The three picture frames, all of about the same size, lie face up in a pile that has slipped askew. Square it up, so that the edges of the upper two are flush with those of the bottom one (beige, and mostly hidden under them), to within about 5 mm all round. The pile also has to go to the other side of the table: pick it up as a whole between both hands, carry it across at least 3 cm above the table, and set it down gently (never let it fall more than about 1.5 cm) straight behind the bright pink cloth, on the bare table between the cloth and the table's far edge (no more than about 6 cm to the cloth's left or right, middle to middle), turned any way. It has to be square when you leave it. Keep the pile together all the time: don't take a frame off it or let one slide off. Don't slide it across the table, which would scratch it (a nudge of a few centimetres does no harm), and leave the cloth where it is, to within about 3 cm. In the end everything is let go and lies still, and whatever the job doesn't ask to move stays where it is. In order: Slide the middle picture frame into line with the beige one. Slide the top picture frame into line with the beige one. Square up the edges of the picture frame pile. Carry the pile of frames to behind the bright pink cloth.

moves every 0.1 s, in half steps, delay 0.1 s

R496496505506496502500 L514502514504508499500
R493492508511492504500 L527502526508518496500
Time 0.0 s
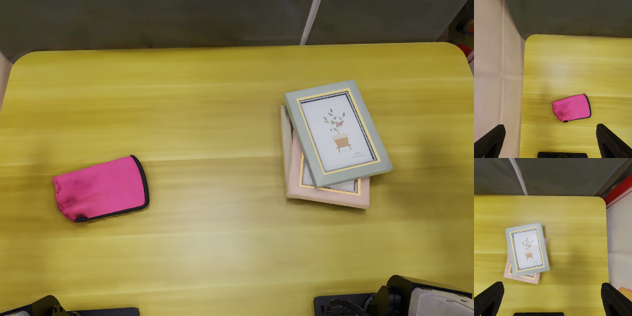C568 R567563311500588548600498504094 L427566304496589545600500509094

R492502504511488504500 L545512535506528496500
R491508497509484503500 L561520536503540497500
R493516485508480501500 L584534538503554499500
R492522480508478501500 L597540538502562501500
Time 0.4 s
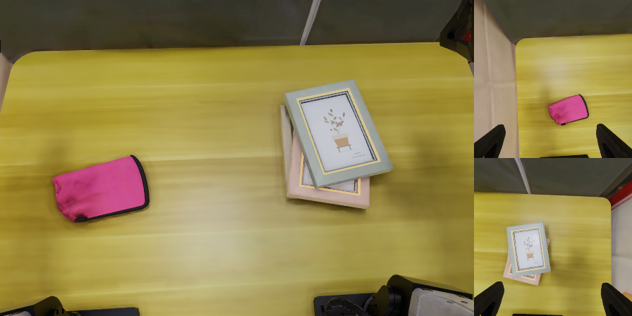C568 R566566311497588548600499508094 L433568308502589545600499496094

R490534475506472500500 L613546542504574501500
R488542475506470500500 L622550545504580499500
R488550473507466498500 L633556549506588500500
R487556472507464498500 L643560550508594501500
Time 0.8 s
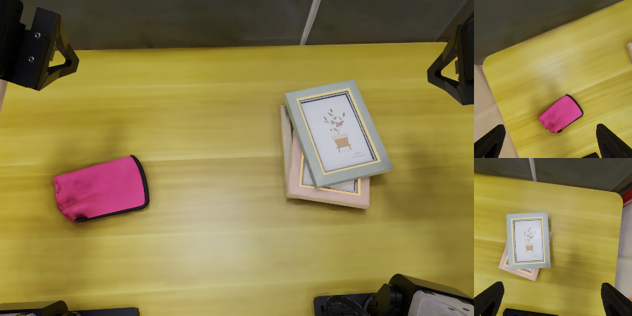C568 R566575306492589545598500518094 L450577312517591539592500462094

R487560472509462499500 L653558554512600502500
R486564474509460499500 L656558557513604500500
R488568475509458499500 L657564553513606500500
R486570474510458497500 L657564553513606498500
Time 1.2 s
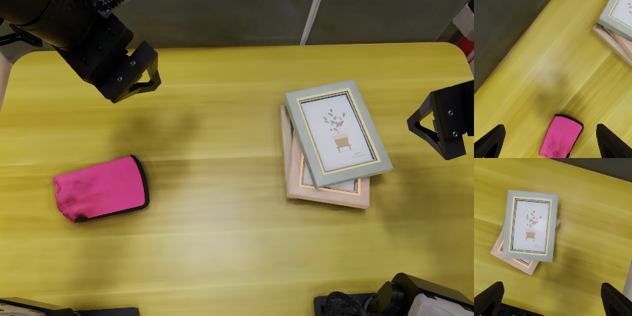C568 R565588300485590541594500533094 L472589319530592525563500422094

R486572474510458497500 L649560535508606496500
R486572474510458497500 L639560515499604497500
R489568477510460497500 L630560510498600495500
R488566479508462496500 L626558510498596495500
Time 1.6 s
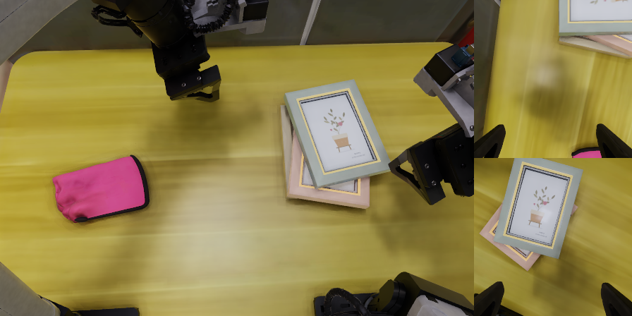C568 R564602294480591536587500549094 L495603327537593507517501401094

R490562480507466498500 L611554505498588495500
R492558480505470498500 L599550501497582497500
R495550483505474498500 L579544492494572500500
R495544485503476497500 L563540488493562502500
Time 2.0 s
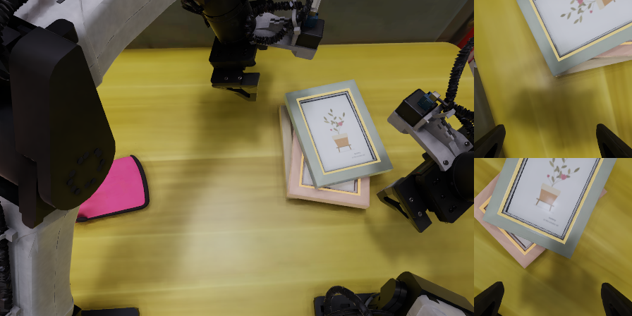C568 R563614289477592530579500561094 L514614334537593495475505403094

R496530488503482499500 L538530477490548505500
R495520490503486499500 L517522470487536506500
R492508487499492502500 L502508475490522503500
R490502481496496505500 L497498484494512500500
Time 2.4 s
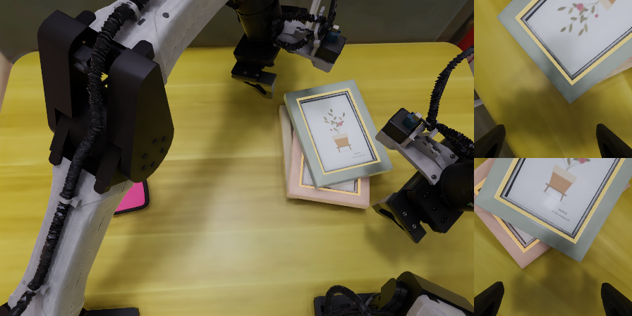C568 R563619288476593529574498568094 L522619337535593491454508411094

R489500483494498504500 L495498483491506501500
R490498486496498505500 L495498483491504501500
R490498486496498505500 L496500482491504501500
R490498486496498505500 L493506476489504502500
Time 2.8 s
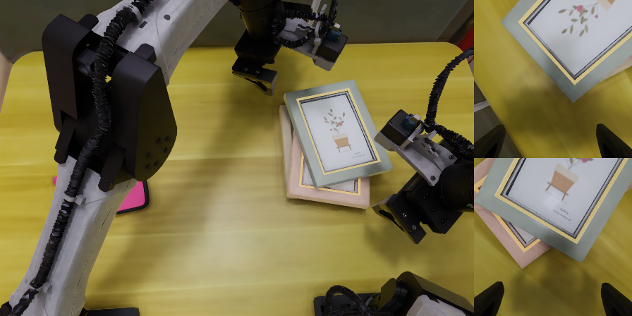C568 R563620287476593529573498568094 L522618338536593492452510413094

R492498487496498505500 L493506476489504502500
R490498486496498505500 L493506476489504502500
R490498486496500505500 L493506476489504502500
R490498486496500505500 L493506476489504502500
R490498486496500505500 L493506476489502502500
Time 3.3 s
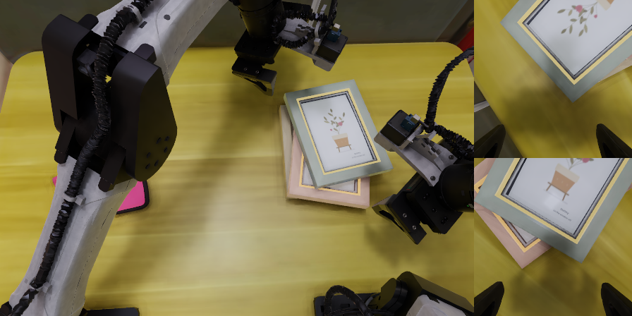C568 R563620287476593529573497569094 L522618337536593491452510413094

R490498486496500505500 L497506480489502502500
R490498486496500505500 L499506485491502501500
R490498486496500505500 L500504489494500500500
R492498487496500505500 L502502494
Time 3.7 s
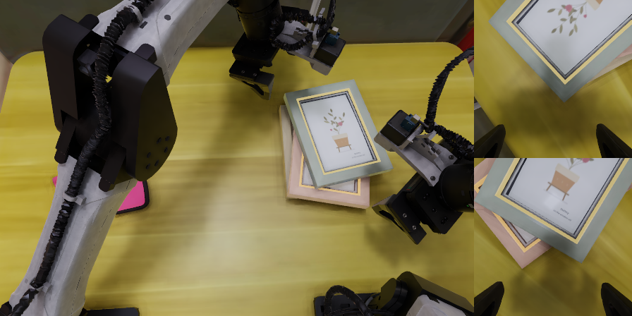C568 R563620287476593529573498569094 L521618335534593488451507413094

R491498488496500505500 L502502494
R494500492 L504502495
R495498496 L503502497
R495498496 L503500497
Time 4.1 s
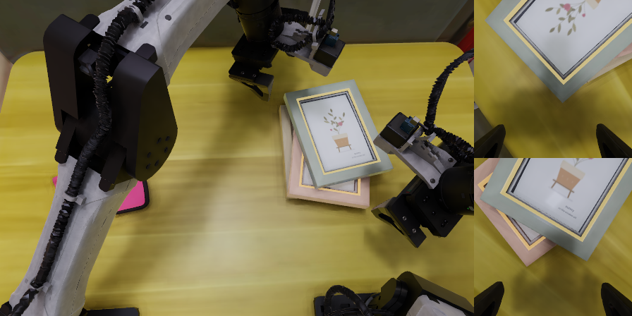C568 R563620286475593527573499569094 L521619335534593488451506413094

R494498498 L503500497
R494498498 L503500497
R496498499 L503500497
R496498499 L503500497
R496498499 L503500497
R496498499 L503500497
R496498499 L506500496
R496498499 L503500497
R496498499
hold
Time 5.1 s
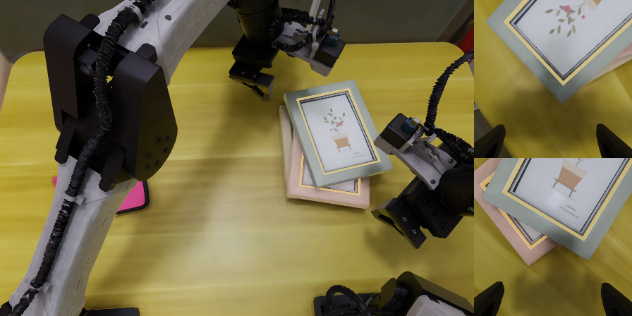C568 R563620286475593527573500569094 L521618335534593487451506413094

hold
hold
hold
hold
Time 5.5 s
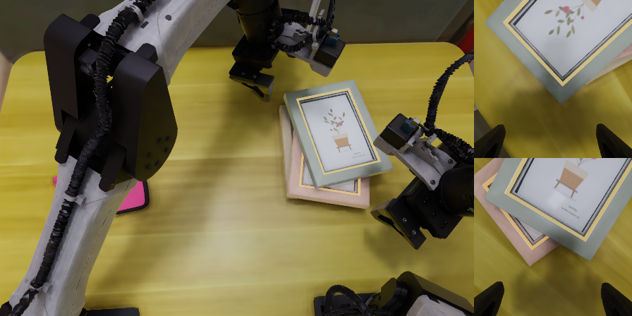C568 R562620285474593527573501569094 L521619335534593487451506413094

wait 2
R506508508504498499500 L510512501498500499500
R510518514506498500500 L519524500497500501500
R512532513506498500500 L520542503495498502500
R512546508 L522558504495498502500
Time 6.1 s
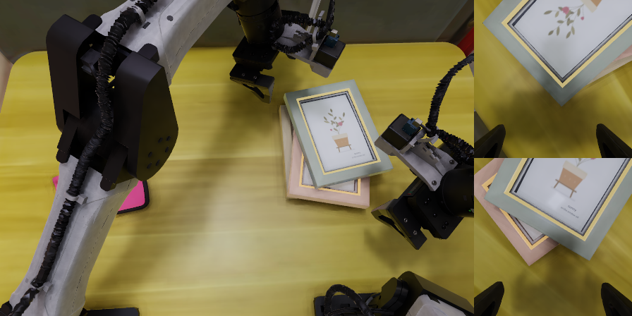C568 R563620286473592527573501569094 L522620335534593485451504413094

R512556508 L518558502
R512558508504498495500 L514554507500498500500
R511558512504498495500 L511546510
R510554514505498493500 L511534517506498496500
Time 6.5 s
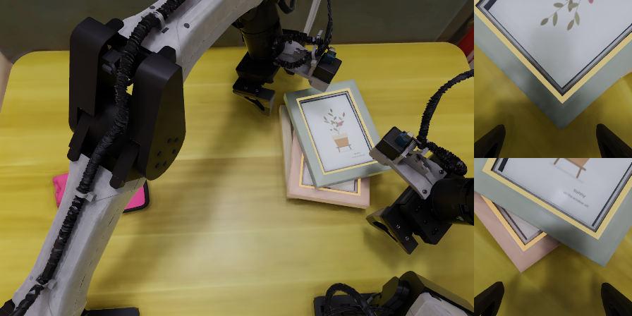C568 R563628285472592527572502569094 L523629333532593481450500413094

R512546513503500491500 L514528514506498496500
R515538512502500488500 L514526507505498498500
R510520525504502489500 L521508505508498496500
R503508539505502487500 L528500499508498496500
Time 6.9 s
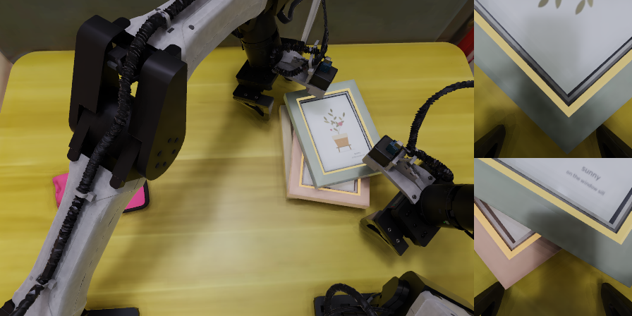C568 R564634285473592527572500569094 L523634333532593481450499413094

R482504551504502489500 L534492489508498496500
R468502561503506492500 L538484482508496496500
R471500558502510494495 L536484477507498498495
R483498555505514493495 L531484477507498498495
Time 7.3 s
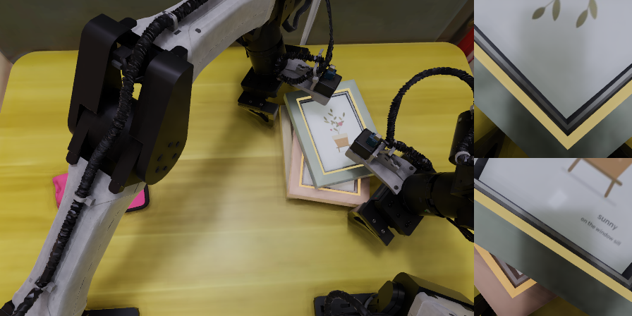C568 R558635289473593525569500572093 L525635331533593482451500413093

R492492548508510496493 L520486486508494501493
R494490542510504501500 L509488493508490501500
R498492531506502502492 L503490497508486503492
R497494520501500504494 L501492496508484503494
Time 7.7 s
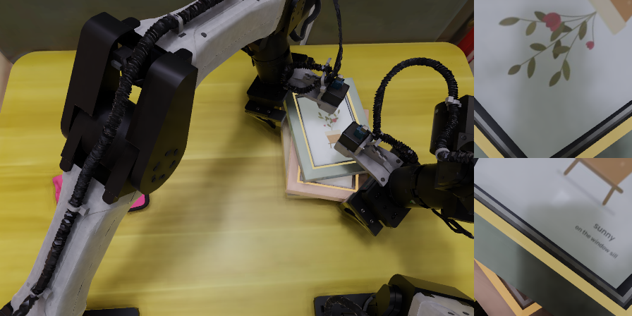C568 R555635291473593524570502571084 L527635327533593482452500412084

R503496516499498504489 L497494497508482503489
R507500511497494501491 L495496496507480505492
R513502511497494497486 L488506481498486512486
R520504509495496490490 L482516466490490518490
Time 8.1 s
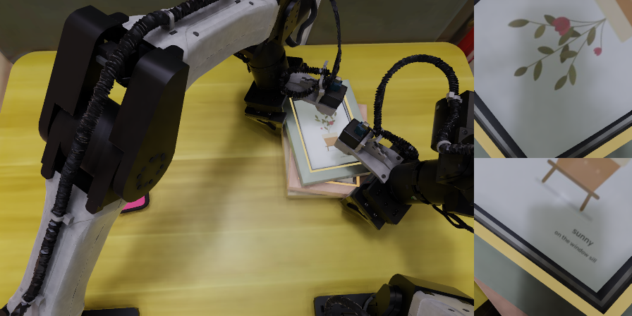C568 R555635292471593522569504572070 L526635326534593485459500409071

R517500512496498488480 L489514464490498522478
R512498515495500485484 L499512461490506522482
R509498516498500489479 L499512461490506522475
R503498520501500492486 L505512461488504517485
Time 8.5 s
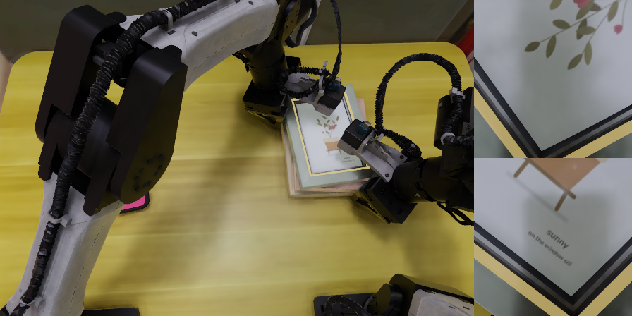C568 R557635291475595519569504572046 L524635327530595487460500408047

R501498522504500495492 L506512458487504512490
R498496525 L510512455484504509500
R498496525 L510512453484504509500
R498496525 L510512453484504509500
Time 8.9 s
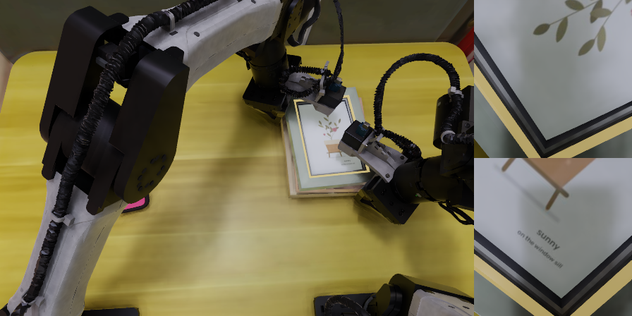C568 R558635290477596517570504572039 L524635327527596488460500408036

R498496525505500498506 L510512453484504509500
R498496525 L510514453484504509500
R498498525506500500500 L510514453484504509500
R495498526506500500500 L510512455485504507500
R495498526506498500500 L510512455483504507500
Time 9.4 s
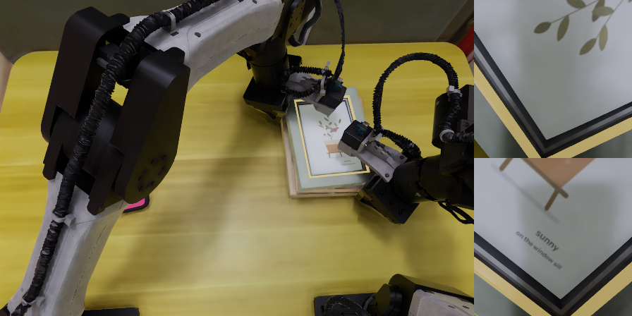C568 R558635290478596516570504572038 L524635327526596489460500408036

R495496526508500501500 L510514455483504507500
R495498526508500501500 L510512455483504507500
R500500500500500500500 L500500500500500500500
hold
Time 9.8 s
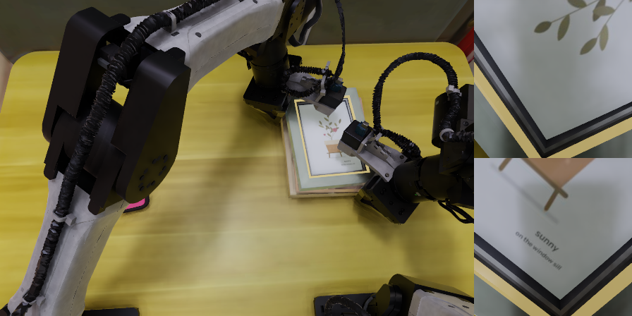C568 R558635290478596516570505572038 L524635327526596489460500408035

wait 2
R498494518513500505509 L513500492494504492500
R496490535526500509500 L524498487491508484500
R494486549537500515504 L534496482487510476500
R489482562547500518500 L546494478482512468500
R490482552547500523490 L538498471474512465495
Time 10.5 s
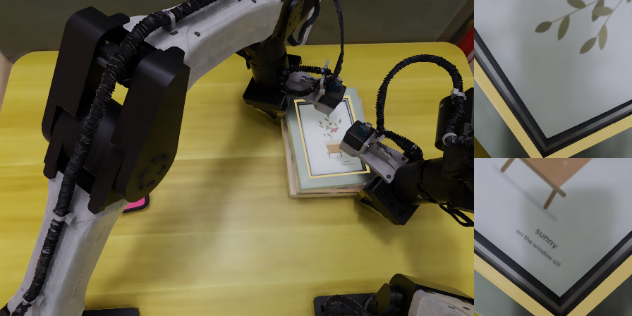C568 R558635290475595519570504571037 L524635327528595487460499408035

R488484540545498529494 L528500461466512463495
R491486533531498519495 L523502457472512477495
R491490526515496505500 L520506456480512495500
R495494520502496494500 L513510456487510508500
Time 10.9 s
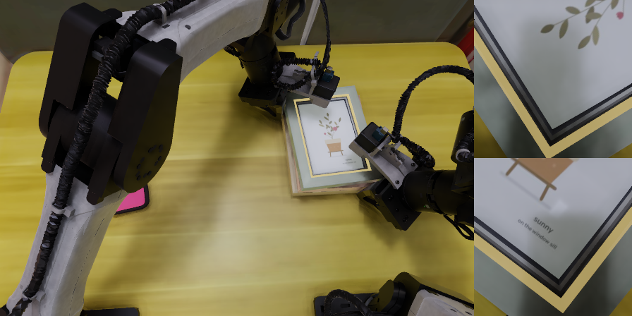C568 R558635291469591529573503568031 L524635328537591481459497409030

R497498514493496489500 L508514454490510518500
R501498515489496483494 L506512458496510524500
R503496516488498481494 L505510461500510530500
R500494525501498492493 L514506467497508516494
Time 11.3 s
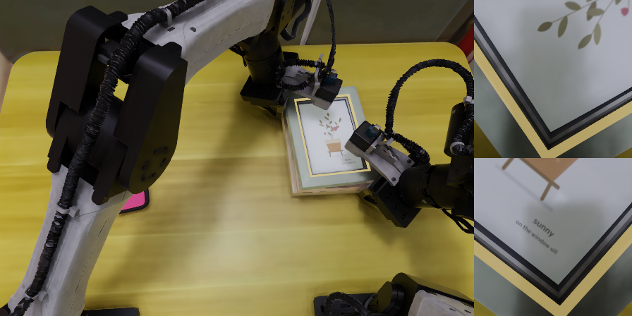C568 R559635291475594523571502570029 L524635328531594484458498409029

R496490535516502503495 L521500471492508499494
R493488544528500512494 L529496476489506483494
R492484552536500517494 L537492479488506473500
R491484550541498521493 L536490481482504466494
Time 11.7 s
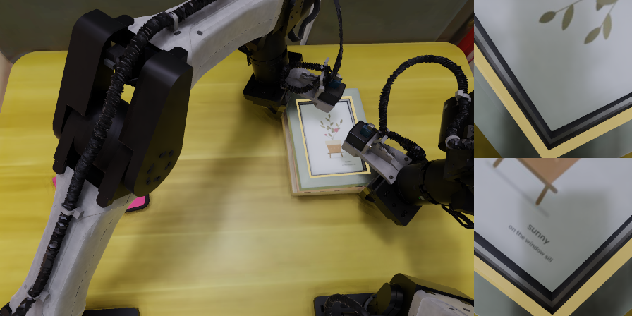C568 R559635291477595521571502571026 L524635329527595486457499410024

R490484547545496524494 L535490478480504459500
R491486539540502520507 L529488485485500463509
R491488533535508516509 L521488488490496469509
R489488530528506510506 L520488490495498477506
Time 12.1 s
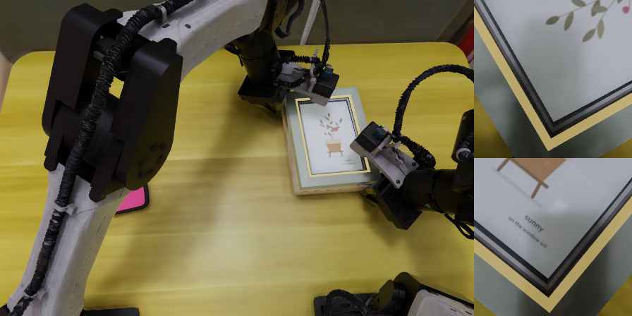C568 R559635292470590530573502568027 L524635328538590481460497408028

R493492521519506507512 L517492495499498485512
R495494515511506506512 L510494495501496490512
R497498508507508505506 L503498499502496494506
R497502497501508503500 L497502503504494499500
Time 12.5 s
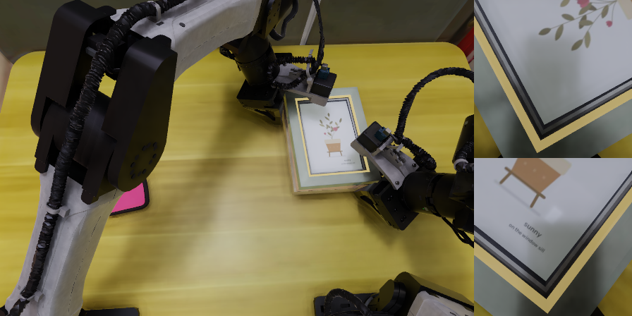C568 R558635293469588535574499567042 L525635327543588479461497408042

R499506491499510502500 L492504504503494503500
R500508489497510501500 L489504502503494503500
R500508489497508501500 L489504502502494505500
R501508492498506499500 L489504502502494505500
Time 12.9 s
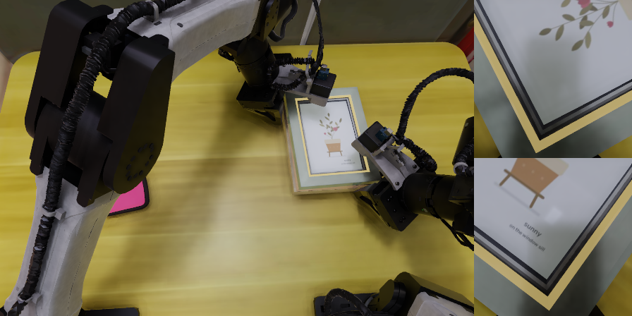C568 R558635292469588536576500565042 L525635327544588480462498408042

R501508492 L489504502502494505500
R501508492 L489504502502496505500
R501508492 L489504502502496505500
R501508492 L489504502502496505500
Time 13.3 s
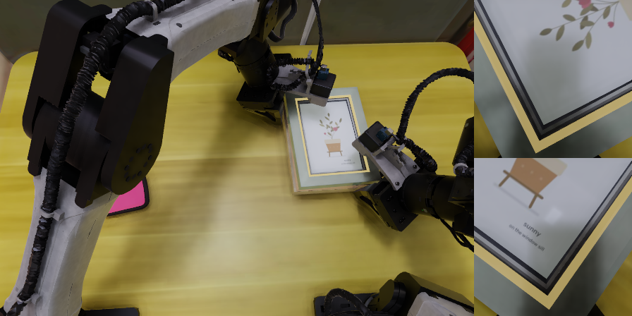C568 R558635292469588537577500564042 L525635327544587481462499407042

R501510492 L489504502502496505500
R501510492 L489504502502496505500
R501510492 L489504502502496505500
R503508492 L489504502502496505500
R503508492 L489504502502496507500
R503508492 L490504503500498506500
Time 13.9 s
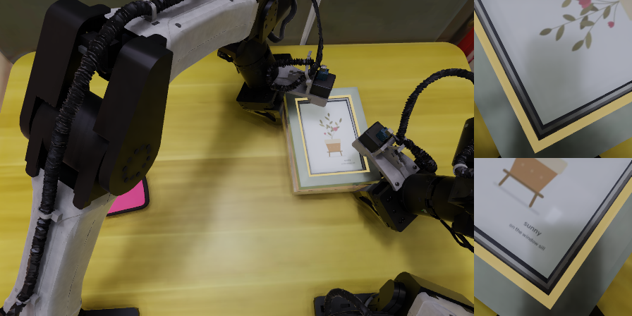C568 R558635292469588537577500564042 L525635327545587481463499407042

R503508492 L490504503500498506500
R503508492 L489504502500498506500
R501510490487498493500 L488510492498500516500
R499512485477492486500 L486518480496500528500
R497508497474484478500 L494516475498504535500
R498500512476478471500 L503516467497506539500
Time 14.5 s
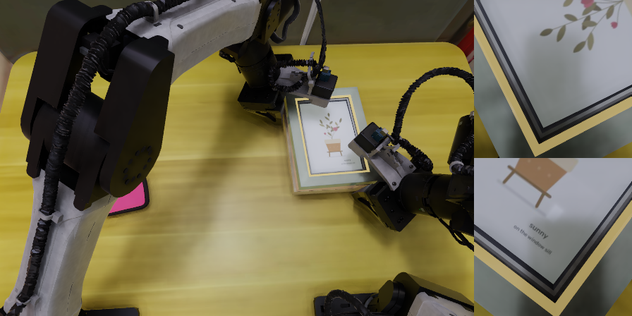C568 R557635292470590532574501567042 L525635327541590483463499407042

R494496530491480478494 L522510478498508523494
R486490546507480487494 L540504489499510504494
R488486547524486504493 L540494489493508483492
R490482545537488515494 L541486485490508469493
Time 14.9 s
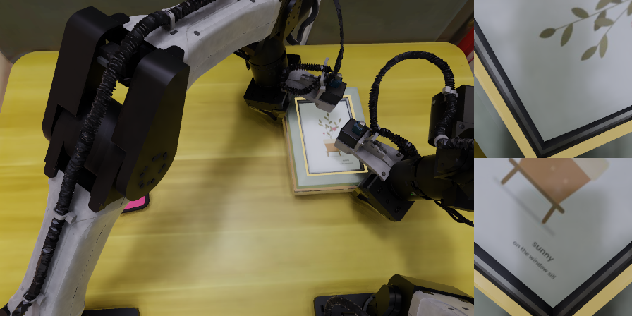C568 R557635293478595521568500573040 L524635327529595487462499407040

R488484530536488525491 L535494474479506463491
R483486513535488533492 L528500463469506462492
R486488510521490520493 L522504461474506478494
R488492509511490506500 L516508459480508495500
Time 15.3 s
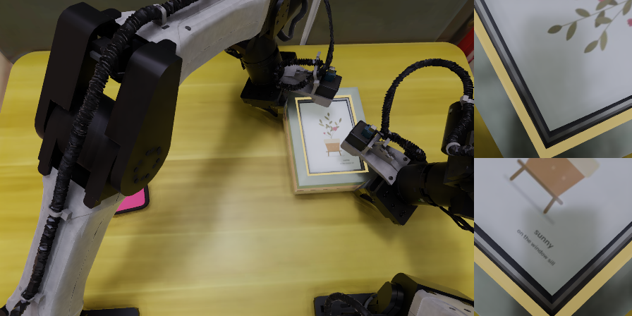C568 R558635292470591527568500573033 L525635328538591483463498407032

R491494507500492494500 L512512460487508508500
R495496507494494487500 L508516458488508517500
R497496508490496481494 L507514462491508525494
R499496508486498478494 L504512465496508528495
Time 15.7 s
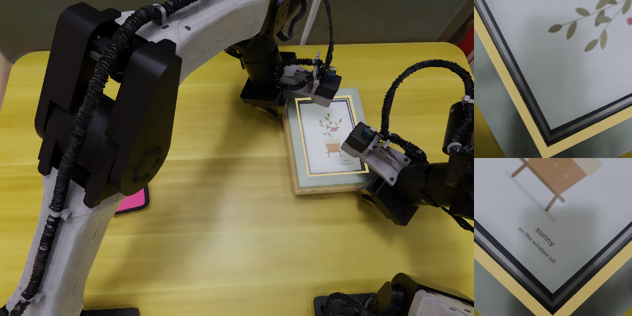C568 R558635292473593525566499575031 L524635328536592484463498407030

R496492518499498491493 L514506471493508513494
R492490529514498503504 L526500475491508495500
R489488538525496513500 L537494479488508479495
R486486546532496518500 L546490484490508469495
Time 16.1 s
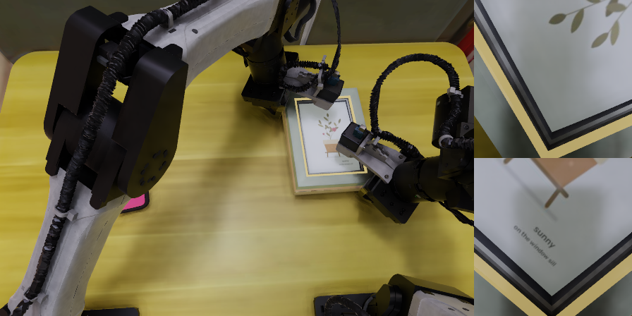C568 R558635291479596520565498576029 L523635329528595487462498407027

R487486544538494524490 L546488484486508461504
R488484540541494527493 L544488484484508456500
R488486534538504524506 L534488489487506464514
R489488526531512521508 L526488492494506470509
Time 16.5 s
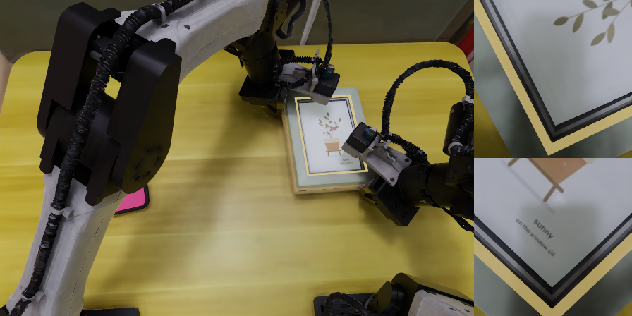C568 R558635292472592527568499574025 L524635329537591483464498407026

R490488524524510515505 L525488496500506477500
R495492515513512511511 L516492502503506484508
R497496509508512507511 L511494500501506490509
R497500501502514505506 L506498502502504494506
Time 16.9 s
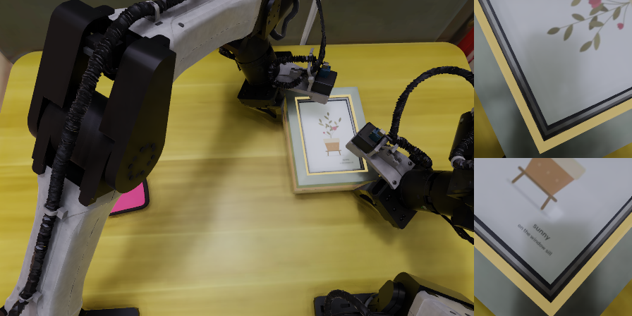C568 R557635293468588535570498571039 L525635328543588481464498407039

R499506491499514504500 L498500506503504499500
R500508487495514502500 L494504506504504501500
R501512485496512501500 L492504506
R501510485496510501500 L492504506
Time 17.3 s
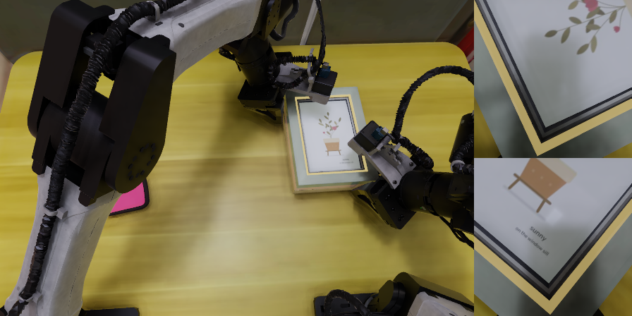C568 R557634293468588536574499568042 L525635327543588481464497407042

R502510488496508499500 L492504506
R503508491496506499500 L492504506
R503510491496506499500 L492504506
R503510491496506499500 L492504506
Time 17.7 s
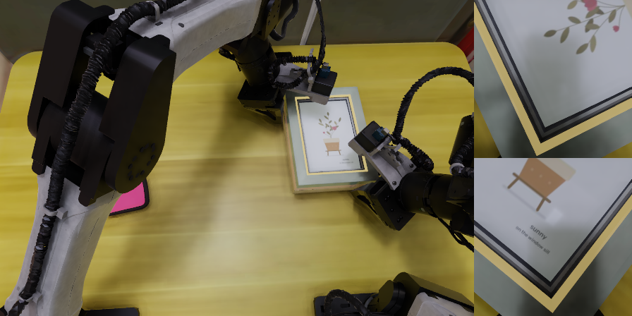C568 R557635293468587537575500566042 L525635327543588481463498407042

R501510490496504499500 L492504506
R501510490496504499500 L494504504
R503510491 L494504504
R503510491496504499500 L497504503
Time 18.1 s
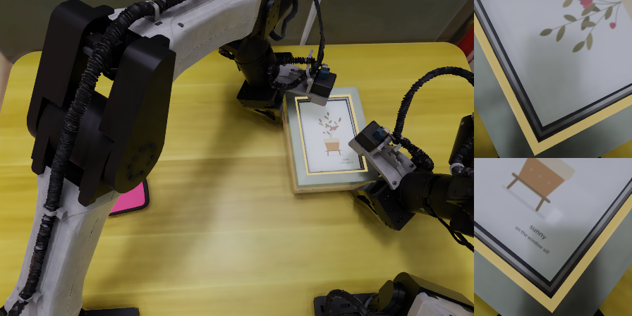C568 R557635293468587537575500566042 L525635327543588481461499408042

R503510491 L497504503
R501510490 L497504501
R501510490 L497504503
R501510490 L497504503
R503510491 L497504503
R503510491 L497504503
R503508491 L497504501
R503508492 L497504501
R503508492 L497504501
R503508492 L497502501
R503508492 L497504501
R503508492 L497504501
R505506493 L497504501
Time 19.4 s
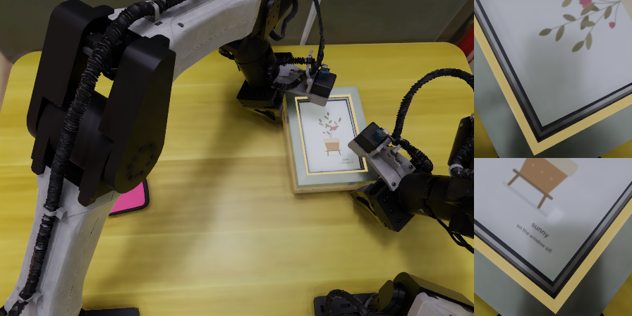C568 R557635292468588536576501566042 L525635327543588481461499408042

R506504496
R505504498
R505504498
R505504498
R505504498
R505504498
R505504498
R503504497
R503504497
R503504497
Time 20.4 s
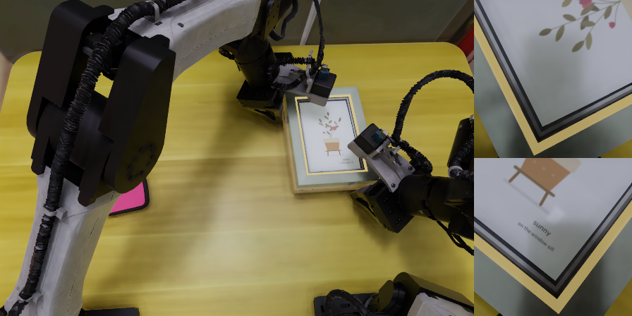C568 R557635292468588536576501565042 L525635327543588481461499408042

R503504497
R503504497
R509506503501508492495 L488514498494498506494
R516510510503516486495 L479528495488498511494
R514510507500522487487 L480536491486498514487
